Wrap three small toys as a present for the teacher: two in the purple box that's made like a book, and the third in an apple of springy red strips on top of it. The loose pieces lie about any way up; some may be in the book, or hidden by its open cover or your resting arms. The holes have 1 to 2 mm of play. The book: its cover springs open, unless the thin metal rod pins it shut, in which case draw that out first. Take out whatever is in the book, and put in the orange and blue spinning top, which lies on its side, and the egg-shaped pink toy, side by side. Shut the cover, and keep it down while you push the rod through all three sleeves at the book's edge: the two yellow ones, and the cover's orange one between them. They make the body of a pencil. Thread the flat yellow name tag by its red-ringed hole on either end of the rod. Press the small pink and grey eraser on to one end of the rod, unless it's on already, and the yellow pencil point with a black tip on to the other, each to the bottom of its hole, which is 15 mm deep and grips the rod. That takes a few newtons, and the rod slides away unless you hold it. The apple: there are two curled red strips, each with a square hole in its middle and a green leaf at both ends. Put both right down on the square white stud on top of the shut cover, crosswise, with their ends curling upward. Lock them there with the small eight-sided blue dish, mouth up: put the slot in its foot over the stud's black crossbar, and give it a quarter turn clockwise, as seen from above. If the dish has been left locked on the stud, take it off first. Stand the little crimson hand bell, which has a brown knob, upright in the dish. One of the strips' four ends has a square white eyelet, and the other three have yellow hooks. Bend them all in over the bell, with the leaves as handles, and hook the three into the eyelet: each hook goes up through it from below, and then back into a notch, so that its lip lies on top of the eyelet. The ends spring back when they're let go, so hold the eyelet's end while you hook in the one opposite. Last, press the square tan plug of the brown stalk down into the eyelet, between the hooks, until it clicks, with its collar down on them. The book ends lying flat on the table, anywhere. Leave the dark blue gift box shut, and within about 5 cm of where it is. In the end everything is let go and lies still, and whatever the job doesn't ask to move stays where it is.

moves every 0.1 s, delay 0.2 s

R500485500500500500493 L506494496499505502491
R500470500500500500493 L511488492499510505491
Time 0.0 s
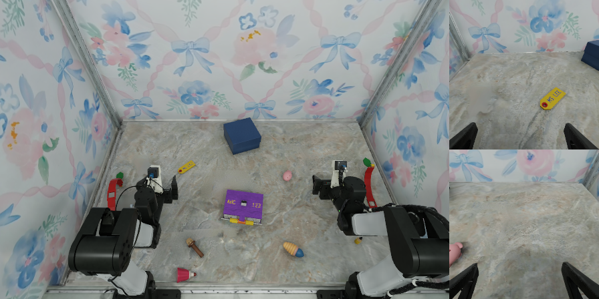C552 R593704380500541591600501500091 L443699377501524597600504498091

R500455501 L516482490499514506495
R500445504503500500486 L521484488499518507491
R500450502500500500486 L522494486496519508491
R500459499497500500492 L522500486495519509494
